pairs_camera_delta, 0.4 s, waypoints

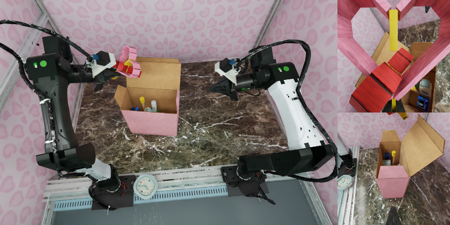R 162 -87 666, -86 13 49, 16 -85 51, 0. L -178 -138 623, 80 -14 58, 27 95 -14, 3. Camera 869, -3 -52 -85

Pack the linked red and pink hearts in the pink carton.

R: position x=+0 y=+0 z=+0 rotation rx=+0.0 ry=+0.0 rz=+0.1 | L: position x=+13 y=+0 z=-4 rotation rx=+2.6 ry=+4.0 rz=+3.9 grip=-3
